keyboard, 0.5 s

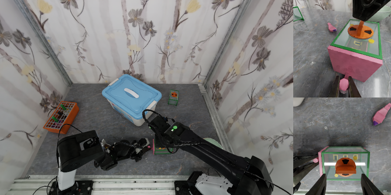R 94 685 255, -2 96 27, 100 1 1, 56. L 16 773 255, 87 36 34, 36 1 -93, 15. Camera 803, 0 77 63, 100 -1 0

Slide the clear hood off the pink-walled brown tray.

R> f11 w1 j1 x1 L> x15
